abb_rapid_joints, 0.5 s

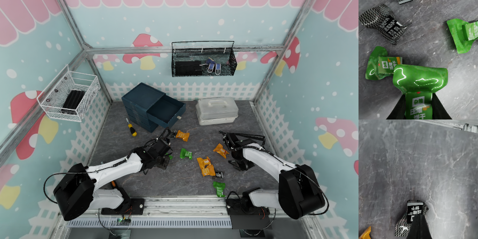R joints 18 74 41 -58 32 94, 201 -333 71, 13 -53 -84, -97 -25 0, 0. L joints -47 73 39 -30 -10 -19, 218 118 66, 41 -19 -89, -40 -91 1, 30. Camera -136 30 859, 63 0 -78, 0 -100 0
T_ROB_R: MoveAbsJ [18.3,74.5,40.9,-58.1,32.5,94.1], vmax, fine, tool0;
T_ROB_R: g_MoveTo 0.0;
T_ROB_L: MoveAbsJ [-46.7,73.2,39.3,-30.4,-9.8,-19.2], vmax, fine, tool0;
T_ROB_L: g_MoveTo 30.4;

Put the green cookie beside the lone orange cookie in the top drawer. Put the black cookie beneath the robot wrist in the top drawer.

T_ROB_R: MoveAbsJ [15.4,74.8,47.0,-62.8,25.2,92.5], vmax, fine, tool0;
T_ROB_R: g_MoveTo 58.1;
T_ROB_L: MoveAbsJ [-44.0,69.9,52.6,-43.4,-8.2,-13.8], vmax, fine, tool0;
T_ROB_L: g_MoveTo 0.0;
